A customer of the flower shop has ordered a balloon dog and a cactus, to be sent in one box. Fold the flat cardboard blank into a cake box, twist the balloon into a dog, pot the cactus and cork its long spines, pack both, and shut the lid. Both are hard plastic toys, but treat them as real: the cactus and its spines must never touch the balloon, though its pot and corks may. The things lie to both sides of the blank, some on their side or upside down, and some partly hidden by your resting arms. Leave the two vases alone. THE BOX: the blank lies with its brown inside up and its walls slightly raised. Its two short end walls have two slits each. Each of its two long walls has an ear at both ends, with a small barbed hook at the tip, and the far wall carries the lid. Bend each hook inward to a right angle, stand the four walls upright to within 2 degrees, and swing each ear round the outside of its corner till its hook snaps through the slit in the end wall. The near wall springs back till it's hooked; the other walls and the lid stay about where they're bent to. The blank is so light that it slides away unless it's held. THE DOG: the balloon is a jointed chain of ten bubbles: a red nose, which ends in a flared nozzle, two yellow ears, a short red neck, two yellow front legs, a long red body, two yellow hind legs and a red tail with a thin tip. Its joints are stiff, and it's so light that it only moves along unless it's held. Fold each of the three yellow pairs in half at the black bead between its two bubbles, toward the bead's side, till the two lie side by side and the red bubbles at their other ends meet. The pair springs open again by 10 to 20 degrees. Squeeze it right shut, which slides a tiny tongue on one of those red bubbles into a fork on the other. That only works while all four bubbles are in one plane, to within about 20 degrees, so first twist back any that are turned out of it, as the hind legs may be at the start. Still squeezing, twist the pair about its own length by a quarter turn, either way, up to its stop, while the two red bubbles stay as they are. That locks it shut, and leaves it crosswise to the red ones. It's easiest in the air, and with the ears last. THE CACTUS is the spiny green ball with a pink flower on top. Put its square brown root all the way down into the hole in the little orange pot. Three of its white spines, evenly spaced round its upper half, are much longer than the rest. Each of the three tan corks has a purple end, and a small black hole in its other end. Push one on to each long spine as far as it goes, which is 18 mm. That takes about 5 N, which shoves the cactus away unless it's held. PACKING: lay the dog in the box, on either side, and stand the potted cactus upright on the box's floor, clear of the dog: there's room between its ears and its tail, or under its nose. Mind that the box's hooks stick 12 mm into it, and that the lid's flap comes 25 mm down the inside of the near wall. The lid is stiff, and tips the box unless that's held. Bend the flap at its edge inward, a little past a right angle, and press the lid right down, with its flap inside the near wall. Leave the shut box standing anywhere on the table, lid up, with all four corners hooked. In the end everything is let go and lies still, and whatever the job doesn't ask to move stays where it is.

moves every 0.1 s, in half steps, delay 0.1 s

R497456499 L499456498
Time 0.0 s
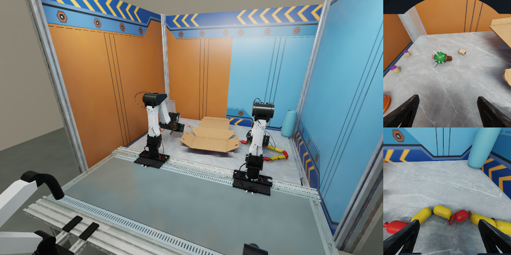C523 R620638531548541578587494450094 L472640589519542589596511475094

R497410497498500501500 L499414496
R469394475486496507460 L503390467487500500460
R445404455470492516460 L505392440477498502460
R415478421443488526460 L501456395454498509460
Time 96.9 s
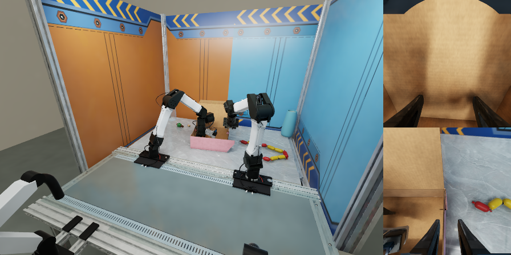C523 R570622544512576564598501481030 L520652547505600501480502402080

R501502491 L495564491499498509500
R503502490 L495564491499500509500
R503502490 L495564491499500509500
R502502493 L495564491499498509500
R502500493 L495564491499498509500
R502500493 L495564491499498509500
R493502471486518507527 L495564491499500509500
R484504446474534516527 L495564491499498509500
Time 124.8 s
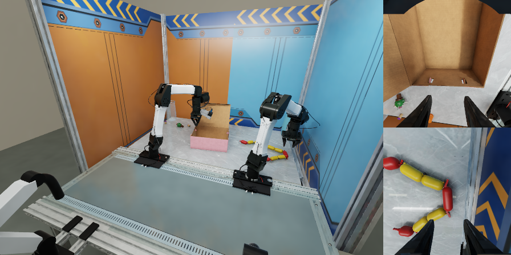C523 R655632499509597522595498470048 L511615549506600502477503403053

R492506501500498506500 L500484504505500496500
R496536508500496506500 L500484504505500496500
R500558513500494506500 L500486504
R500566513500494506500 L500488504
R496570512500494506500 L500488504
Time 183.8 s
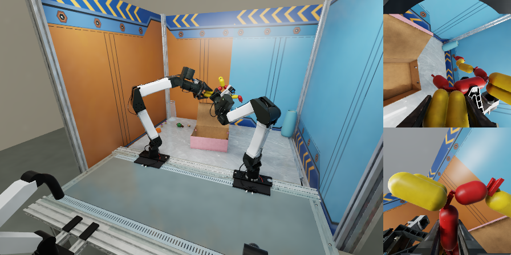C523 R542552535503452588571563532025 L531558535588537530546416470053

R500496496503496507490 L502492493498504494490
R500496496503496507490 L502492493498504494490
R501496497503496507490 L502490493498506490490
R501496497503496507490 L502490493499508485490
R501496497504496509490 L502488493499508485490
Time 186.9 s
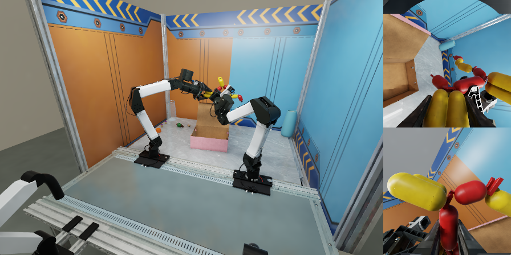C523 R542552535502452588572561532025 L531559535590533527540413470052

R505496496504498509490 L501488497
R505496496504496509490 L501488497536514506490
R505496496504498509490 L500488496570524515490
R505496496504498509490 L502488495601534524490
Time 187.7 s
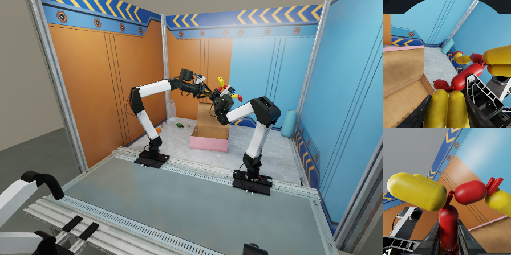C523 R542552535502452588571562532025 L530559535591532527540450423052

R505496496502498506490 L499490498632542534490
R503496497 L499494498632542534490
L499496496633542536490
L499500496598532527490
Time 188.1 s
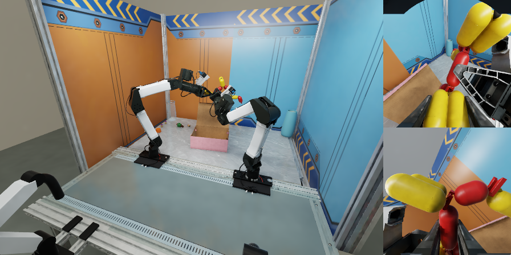C523 R542552535503451587568565534025 L531557536592529526524510404052

L499502498561520520490
R500504500499504492490 L497506499532510511490
R499506503499504492490 L497508499516506509490
R499506503499504492490 L498510501509502507490
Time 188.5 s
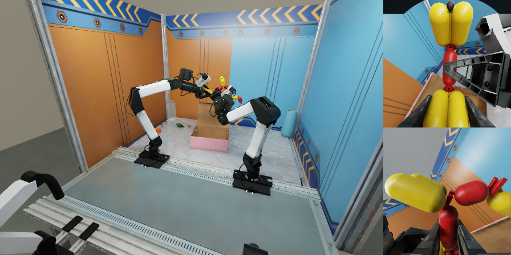C523 R543551535504450587566566535025 L531556536593527525512541409052

R497508503496504491490 L498512501505500507490
R495510504496504489490 L496514501503500507517
R495510504496504489490 L497514503503498507517
R496510506496504489490 L495516504503498507516
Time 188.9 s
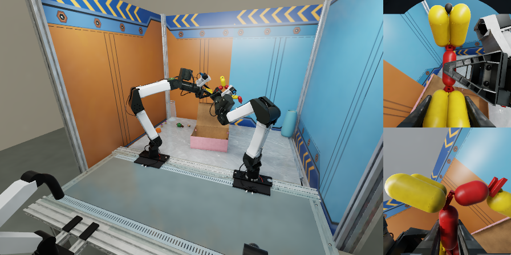C523 R543550534504449586565567536025 L531555535594526523510542410060

R496512506496504489490 L497518510502494510500
R496512506495504487490 L497522514502492510500
R494512507495504487490 L497524516500492511500
R494514507495504487490 L496524517500490511500
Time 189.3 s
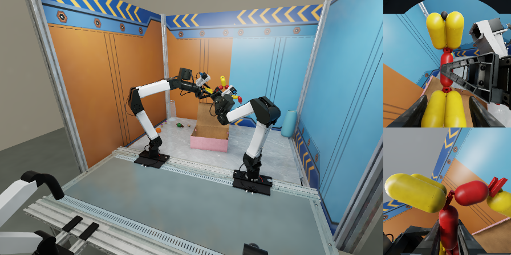C523 R543550534504449586564567537025 L531554534594525521509543410068

R493514505495504487490 L471516509500490511500
R494514507494504485490 L448508503500490511500
R494514507493504486490 L424502496500490513500
R492514507493504486490 L415504496499490515500
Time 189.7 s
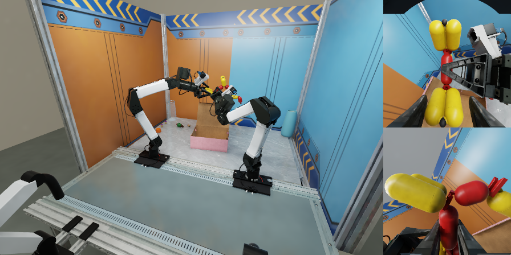C523 R543550534504449586564567537025 L527551532595523521509544411068

R512524526485518450490 L443522502498492518500
R537532546477532415490 L471534509494492519500
R558546557466540387490 L492538514494492519500
R560558557459540372490 L496538518494490519500
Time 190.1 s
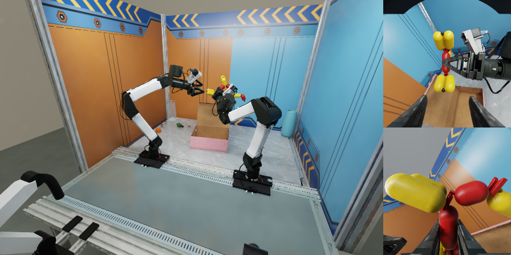C523 R548550537504451587577557529025 L519548530595522521509545411068

R553576551453532368490 L497534520496490517500
R552592547448528366490 L497530520497490516500
R558604536445522369490 L497530520497490514500
R563608521441516372490 L498530522497488514500
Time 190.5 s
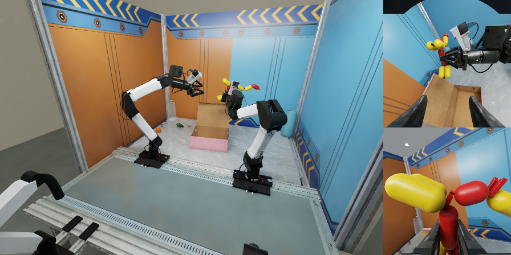C523 R562556544499467594599512505025 L519549529595523520508544411068

R569612502441508377490 L498530522497488514500
R572616488439502382490 L498530522497488514500
R571618467437494389490 L498530522497488514500
R570624452435486394490 L498530522497488514500
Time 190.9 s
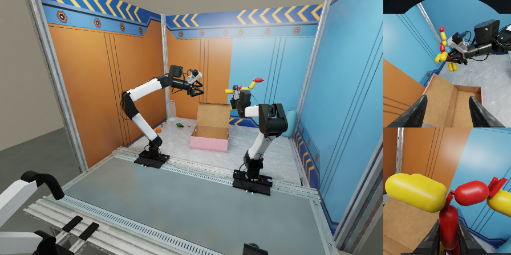C523 R577569544496494600592460501025 L519549529595523520508544411068

R536618452434478403490 L498530522497488514500
R499612458432470410490 L498528522497488514500
R453602471432464415490 L499522520498490511500
R434600478430464417490 L499510513500494506500
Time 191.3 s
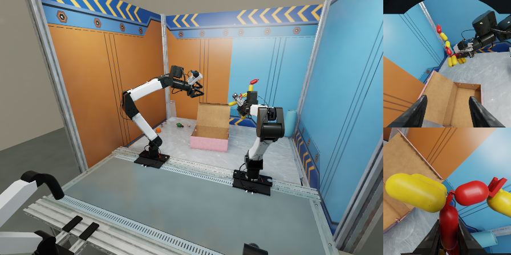C523 R585580538495521598571432519025 L518551530594526522508544410068

R431602475432464415490 L495528510490500519484
R444602465432466410490 L495552510480506531484
R460592449436464404490 L496578508467510544492
R466580442439460401490 L497596499461516551500
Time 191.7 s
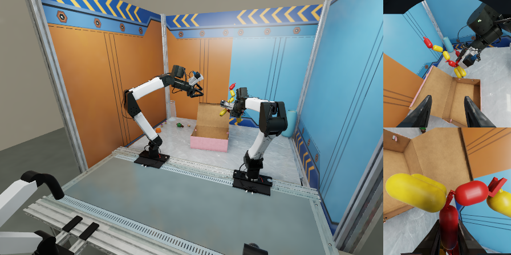C523 R569590536487554583532423555025 L518555534590537522506540408053

R474570431442456396490 L492604490458520554500
R483562425442452391490 L487602483456520553500
R494552417445446388490 L484600480456520553500
R504540415448442385490 L481598477454520554500
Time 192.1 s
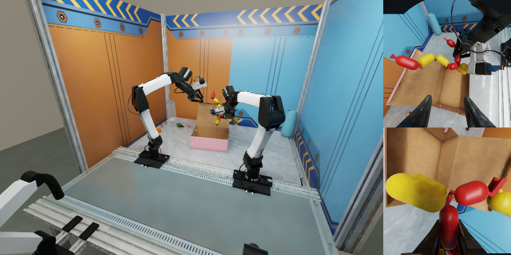C523 R557595530495574567486433573025 L519569536579561508493521403053

R514526412449436380490 L479596478454520554500
R518516412450432378490 L476596477451520552500
R534514432462450403490 L491588469463516537500
R550516451471470430490 L505578462474512522500
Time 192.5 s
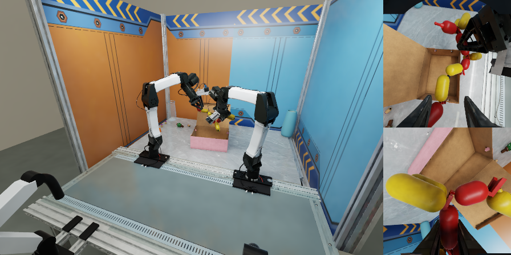C523 R550596521511583555439462570025 L519583538560579489484499401053

R558514467479486450490 L505548462485508510500
R549510477483492461490 L504528471489506504500
R542510480485492467490 L501508480492504501500
R537508484487494471490 L498506484492502501500
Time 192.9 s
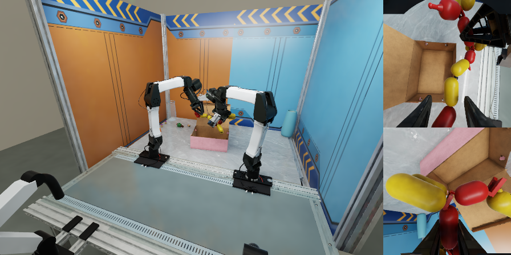C523 R551596518518583552430474567025 L520590535555582483481493402053

R535508485487494471490 L496506482493502503500
R535508485487494471490 L496506482491502504500
R535510485487494471490 L495508481491502504500
R534512483487494471490 L493508481491502504500
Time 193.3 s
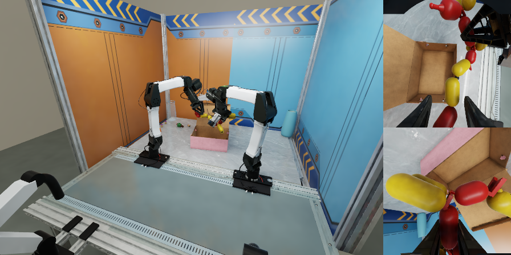C523 R552596518519583552430474567025 L520590536555582484481493402053

R534512483488494473490 L495508481491502504500
R532512484486494473490 L495508481491502504500
R532512484486494473490 L495508481491502504500
R532512484486494473490 L495508481491502504500
R532512484486494473490 L493508481491502504500
R532512484486492473490 L494506483491502504500
R530512484488494474490 L494506485493502503500
R525508486490496480490 L493504488494500502500
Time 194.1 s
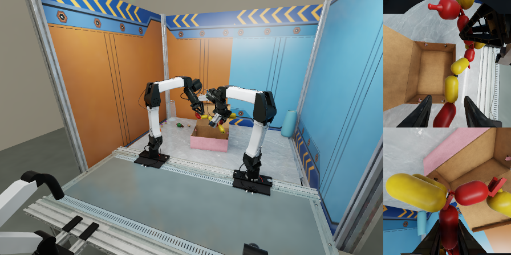C523 R553596517522583551428479566025 L520591535555582482481492402053

R521508488492498484490 L493504488494500502500
R519508489493498486490 L494504489494500502500
R517508489493498486490 L496500489
R517508489491498488490 L496500489
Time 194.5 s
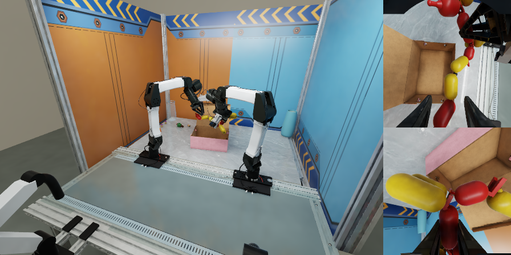C523 R554596517524583551428480566025 L520591535555582482481491402053

R517508489491498488490 L496500489
R517508489491496488490 L494500489
R517508487491498488490 L495500491
R517508487491498488490 L494500489
R515508488491498488490 L494500489
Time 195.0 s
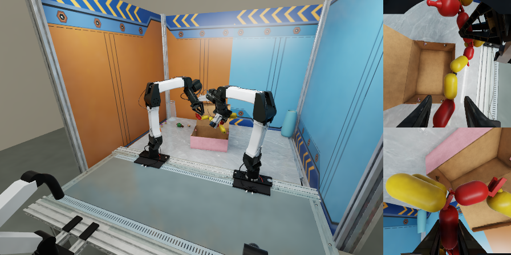C523 R554596517524583551427481566025 L520591535555582482481491402053

R515508488491498488490 L495500491
R515508488491498488490 L495500491
R515506488493498488490 L494500489
R515506488494498489490 L494500489
R514504491494498489490 L494500489
R512504491495498491490 L495500491
R512504491495498491490 L495500491
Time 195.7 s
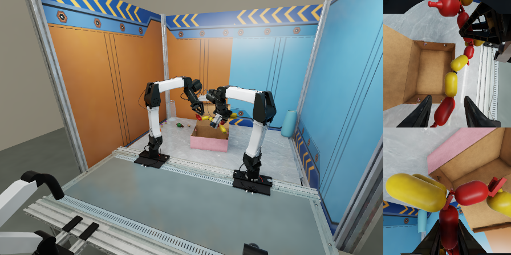C523 R554596517525583550427482566025 L520591535555582482481491402053

R510504492495498491490 L495500491
R510504492495498491490 L495500491
R511504494495498491490 L495500491
R511504494495498493490 L495500491
R511502494495498493490 L495498491
R511502494495498493490 L495498493
R511502494495498493490 L495498493
R511502494495498493490 L495498493
R511502494495498493490 L495498493
R511502494495498493490 L495498493
R510502492495498493490 L495498493
R511502494495500493490 L495498493
